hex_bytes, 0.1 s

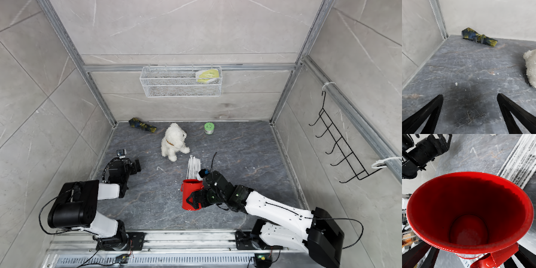R -26 762 269, -71 69 17, 68 60 42, 90. L -409 821 495, -17 45 87, 98 0 19, 94. Camera 891, 0 76 65, 100 1 0

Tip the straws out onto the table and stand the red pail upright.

85585F8517C18867577B0800800800800800800000
